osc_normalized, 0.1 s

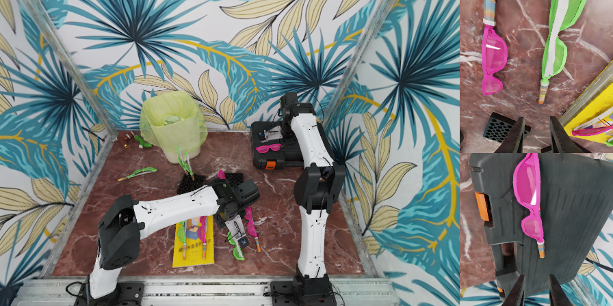R 531 -310 168, 36 -14 -92, 93 10 35, 25. L 223 -77 79, 13 -8 -99, -44 89 -13, 30. Camera -33 -62 793, 62 -2 -79, -1 -100 1

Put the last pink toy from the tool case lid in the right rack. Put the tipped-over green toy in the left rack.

[0.011, -0.020, -0.014, -0.010, 0.001, 0.028, 0.44, -0.007, -0.014, -0.014, 0.029, -0.014, -0.031, 0.33]
